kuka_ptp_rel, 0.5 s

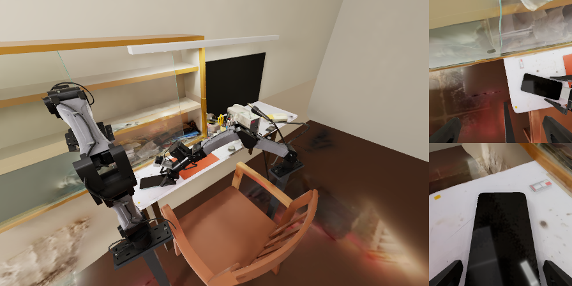R joints 66 155 127 -7 -6 -6, 270 245 20, 23 78 -58, 96 -28 1, 90. L joints 12 76 99 -85 6 10, 273 444 307, 47 0 -88, 0 -100 0, 90. Camera -402 326 689, 70 -42 -58, -51 -86 0

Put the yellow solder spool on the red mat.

R: PTP_REL {A1 0.05, A2 -8.21, A3 -2.61, A4 -0.19, A5 0.05, A6 -0.44}
R: GRIP(89.6)
L: GRIP(90.4)
